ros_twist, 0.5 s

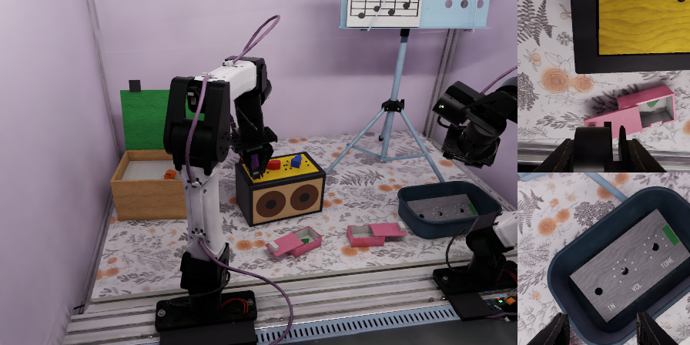R 166 -292 234, 61 -26 -75, -54 -83 -15, 33. L 255 164 190, 1 -12 -99, 20 -97 12, 24. Camera -568 289 688, 84 -13 -52, -15 -99 1

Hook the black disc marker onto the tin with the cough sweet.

right_twist: {linear: {x: 0.000, y: 0.000, z: 0.000}, angular: {x: 0.00, y: 0.00, z: 0.00}}
right_gripper: {position: 0.034}
left_twist: {linear: {x: -0.036, y: -0.106, z: -0.020}, angular: {x: 0.05, y: -0.04, z: -0.72}}
left_gripper: {position: 0.014}
